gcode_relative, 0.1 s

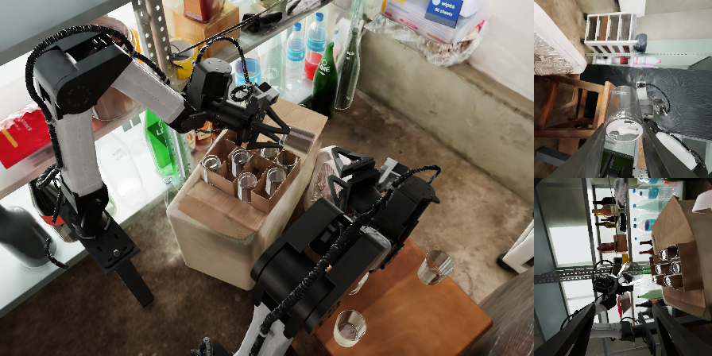R 407 -66 269, 27 95 -13, -9 -11 -99, 75. L 395 71 250, 47 -86 -22, 11 -19 98, 46. Camera -32 -327 960, 39 40 -83, 72 -69 0

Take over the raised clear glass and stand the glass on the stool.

T1 G91 G1 X-0.4 Y1.0 Z0.6 A0.8 B-0.1 C0.0 S75.2
T2 G91 G1 X-0.1 Y-2.1 Z1.7 A-0.7 B-0.6 C-0.2 S0.1
